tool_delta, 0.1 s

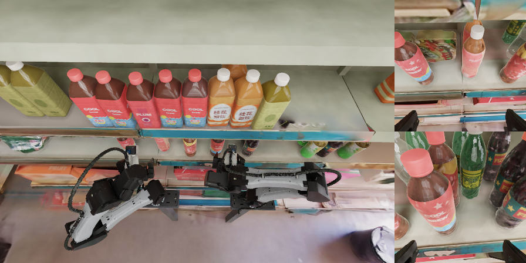R 138 813 349, 6 46 89, 100 3 -8, 93. L -233 737 295, 5 54 84, 100 -2 -4, 93. Camera 1297, 0 86 51, 100 0 0

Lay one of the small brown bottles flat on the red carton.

R493480507503507496500
